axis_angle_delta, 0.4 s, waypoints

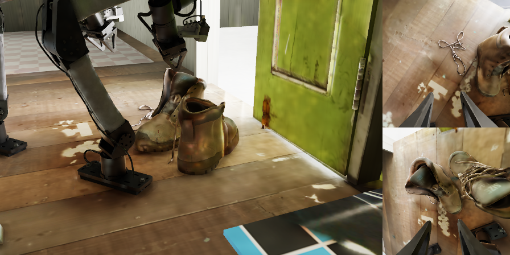R 228 -281 276, 48 10 -87, -58 -71 -40, 47. L 313 19 280, 48 -4 -88, -13 -99 -2, 48. Camera -659 -795 493, 82 42 -38, 46 -89 0

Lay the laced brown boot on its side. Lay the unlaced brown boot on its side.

right position: -3.4 -5.0 -2.2; rotation: 0.60 -0.10 -0.80 30.6; gripper: 4.6
left position: 1.9 -15.7 -3.3; rotation: -0.16 -0.98 0.11 9.0; gripper: 4.8
